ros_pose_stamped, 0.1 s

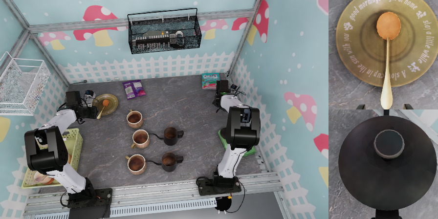R 422 -435 76, 38 -43 -82, -70 -71 4, 17. L 440 321 93, 56 -12 -82, -24 -97 -1, 35. Camera -137 -48 933, 55 -3 -84, -8 -100 -2
right_pose: {position: {x: 0.4223, y: -0.4348, z: 0.0760}, orientation: {x: 0.884, y: -0.356, z: 0.270, w: 0.133}}
right_gripper: {position: 0.0172}
left_pose: {position: {x: 0.4398, y: 0.3207, z: 0.0927}, orientation: {x: 0.947, y: -0.116, z: 0.299, w: 0.029}}
left_gripper: {position: 0.0352}

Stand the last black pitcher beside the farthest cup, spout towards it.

right_pose: {position: {x: 0.4330, y: -0.4383, z: 0.1132}, orientation: {x: 0.871, y: -0.361, z: 0.306, w: 0.131}}
right_gripper: {position: 0.0000}
left_pose: {position: {x: 0.4396, y: 0.3209, z: 0.0928}, orientation: {x: 0.947, y: -0.115, z: 0.299, w: 0.029}}
left_gripper: {position: 0.0360}
